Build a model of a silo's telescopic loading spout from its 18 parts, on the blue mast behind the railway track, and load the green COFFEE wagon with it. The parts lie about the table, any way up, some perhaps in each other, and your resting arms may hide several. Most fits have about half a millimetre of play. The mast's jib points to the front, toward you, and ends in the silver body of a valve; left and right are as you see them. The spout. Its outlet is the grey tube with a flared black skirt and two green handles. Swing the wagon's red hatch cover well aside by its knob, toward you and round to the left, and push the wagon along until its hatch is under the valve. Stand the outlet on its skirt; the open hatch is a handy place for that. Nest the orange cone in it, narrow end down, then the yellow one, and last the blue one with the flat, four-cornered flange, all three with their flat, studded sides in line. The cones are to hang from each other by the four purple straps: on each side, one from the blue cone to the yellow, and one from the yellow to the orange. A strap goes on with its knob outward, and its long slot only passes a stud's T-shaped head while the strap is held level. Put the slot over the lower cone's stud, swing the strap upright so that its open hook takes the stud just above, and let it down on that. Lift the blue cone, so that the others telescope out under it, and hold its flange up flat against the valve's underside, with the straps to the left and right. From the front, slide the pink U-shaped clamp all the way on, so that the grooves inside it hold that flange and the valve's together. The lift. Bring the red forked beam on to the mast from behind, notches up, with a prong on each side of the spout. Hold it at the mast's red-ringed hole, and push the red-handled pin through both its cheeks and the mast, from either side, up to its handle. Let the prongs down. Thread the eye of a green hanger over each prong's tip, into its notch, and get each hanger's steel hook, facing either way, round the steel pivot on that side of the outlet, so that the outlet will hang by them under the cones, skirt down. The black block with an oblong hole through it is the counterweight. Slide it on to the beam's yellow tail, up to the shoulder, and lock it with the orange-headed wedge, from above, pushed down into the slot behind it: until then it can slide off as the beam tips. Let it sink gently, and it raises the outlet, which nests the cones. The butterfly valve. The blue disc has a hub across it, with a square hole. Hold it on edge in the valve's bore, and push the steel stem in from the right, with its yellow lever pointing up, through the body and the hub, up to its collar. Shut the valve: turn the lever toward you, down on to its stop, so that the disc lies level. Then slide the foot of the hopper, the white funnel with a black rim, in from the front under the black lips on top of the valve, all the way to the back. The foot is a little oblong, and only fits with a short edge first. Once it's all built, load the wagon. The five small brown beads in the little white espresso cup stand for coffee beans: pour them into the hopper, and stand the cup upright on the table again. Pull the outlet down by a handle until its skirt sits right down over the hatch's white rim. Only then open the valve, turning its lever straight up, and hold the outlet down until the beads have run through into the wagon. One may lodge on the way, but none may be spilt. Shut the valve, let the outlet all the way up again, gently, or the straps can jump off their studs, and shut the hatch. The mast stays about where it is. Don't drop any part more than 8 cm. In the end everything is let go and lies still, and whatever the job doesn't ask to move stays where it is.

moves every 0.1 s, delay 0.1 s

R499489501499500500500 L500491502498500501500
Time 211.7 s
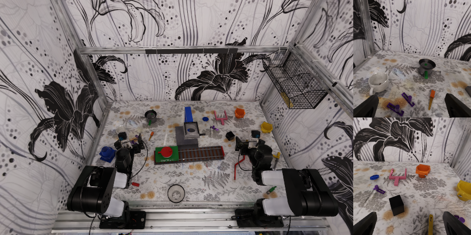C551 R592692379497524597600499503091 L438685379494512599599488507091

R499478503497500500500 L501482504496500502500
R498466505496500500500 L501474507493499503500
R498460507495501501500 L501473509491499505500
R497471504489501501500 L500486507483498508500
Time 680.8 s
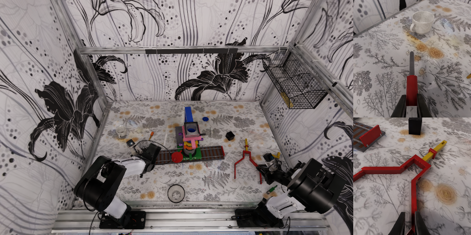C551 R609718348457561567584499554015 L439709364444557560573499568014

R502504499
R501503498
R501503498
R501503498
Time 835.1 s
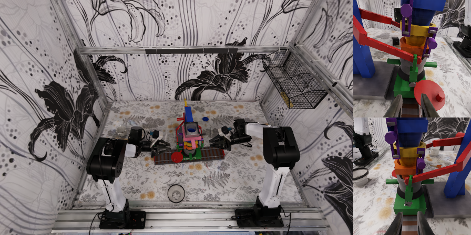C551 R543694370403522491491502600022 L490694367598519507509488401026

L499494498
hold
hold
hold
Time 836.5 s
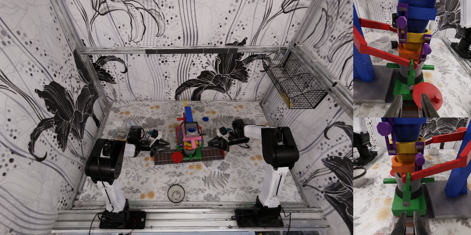C551 R541697371403522491492503600010 L490692367598517506507491401026

R491492497
R491493496
R491493496
R492494496
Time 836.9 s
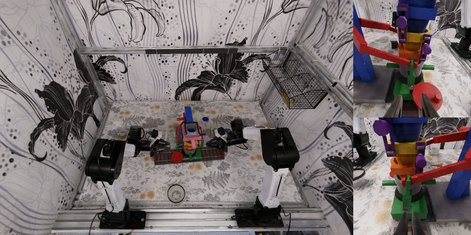C551 R539697370403522491492503600007 L490692367598517506507491401026

R493493497
R494493497
R494493497
R494494496
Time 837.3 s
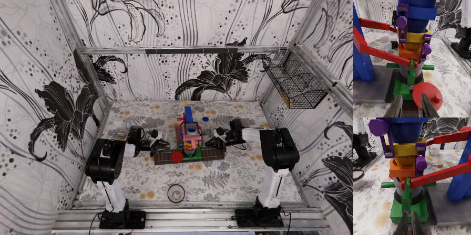C551 R537697370403522491492504600007 L490692367598517506507491401026

R494494496
R495494496
R496493496
R496493496
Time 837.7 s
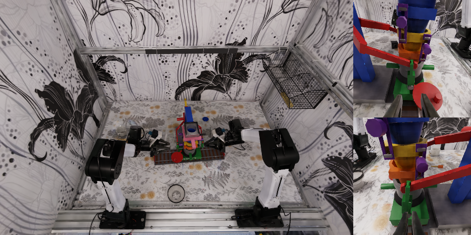C551 R536697370403521491492504600007 L490692367598517506507491401026

R496494496
R496494496
R496495496
R497494496
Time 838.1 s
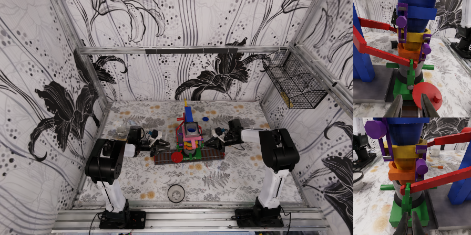C551 R535697370403521491492504600007 L490692366598517506507490401026

R497495496
R497494496503499499500
R498494496503499499500
R498495497
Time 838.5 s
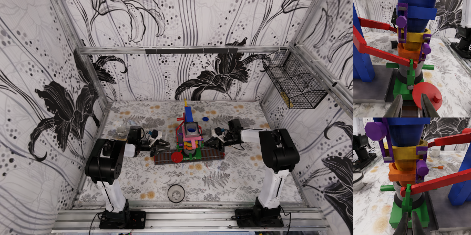C551 R535696370403521491492503600007 L490692366598517506507490401026

R501499498
R503502498
R504504499
R505503500
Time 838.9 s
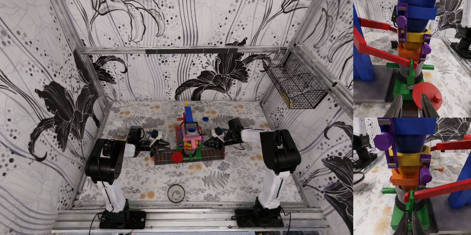C551 R534695369403521491491501600007 L490692366598517506507490401026

R506503501
R507502503
R508502504
R509501506
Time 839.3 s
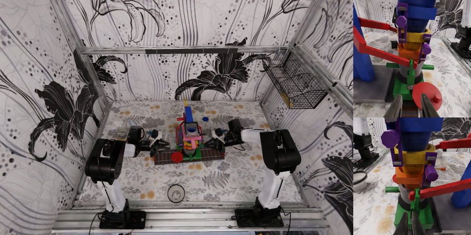C551 R535695368403521490490502599007 L490692366598517506507490401026

R510501507
R511502506
R511504506
R511505505
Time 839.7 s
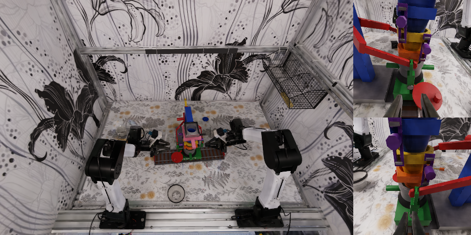C551 R537694368403522490490500600007 L490692367598517506507491401026

R511507505
R511508504497501500500
R511507504497501500500
R511507504497501500500
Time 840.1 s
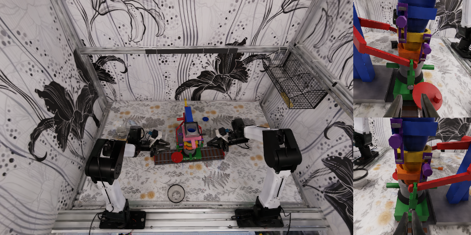C551 R539694369403522491490499600007 L490692367598517506507491401026

R511506505497501500500
R511507504497501500500
R511507503497501500500
R511507503496500500500
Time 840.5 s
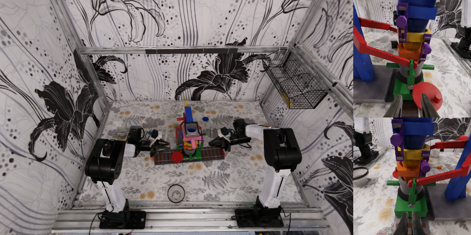C551 R542693369403522491491499600007 L490692367598517506507491401026

R511507504496500500500
R511507504496500500500
R509507501496501500500
R507507501496501500500
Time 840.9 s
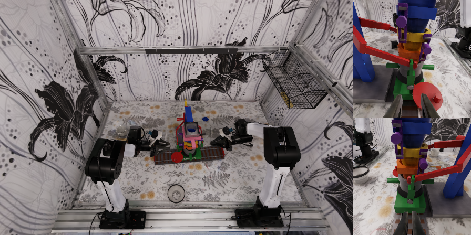C551 R544693370403522491490498600007 L490692367598517506507491401026

R505507501496501500500
R504507501496501500500
R504507502496501500500
R504507502496501500500
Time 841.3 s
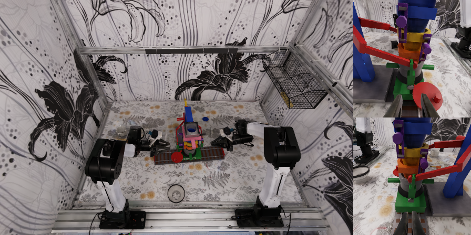C551 R545693370403522491490498600007 L490692367598517506507491401026

R504507502496501500500
R502505502
R501501501
hold
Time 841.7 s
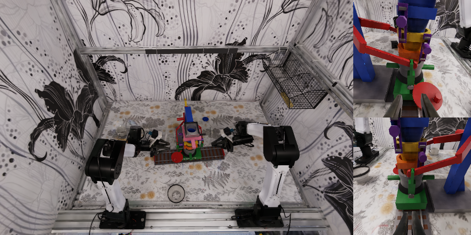C551 R546696370403522491491502600007 L490692367598517506507491401026

hold
hold
hold
L499507511495496505500
L498513521490492510500
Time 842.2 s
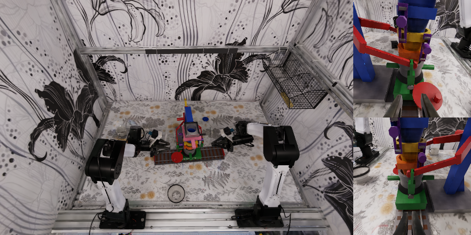C551 R546695370403522491491502600007 L490692367598517506508490401026

L496517529487489515500
L494521532485488517500
L492528529482487519500
L491533527479487520500
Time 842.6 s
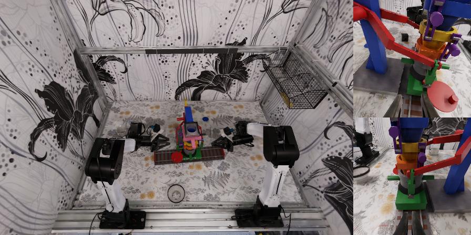C551 R546695370403522491491502600007 L489693375594529514519485403026

L489536525478487520500
L488534524479487520500
L487532521479487521500
L486530520479487521500
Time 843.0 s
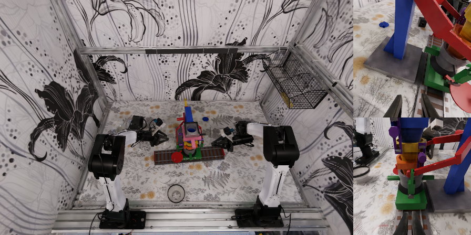C551 R546695370403522491491502600007 L485699385585548521536476410026

L485528520480486521500
L483528518480486521500
L483527515480485521500
L482525514480485521500
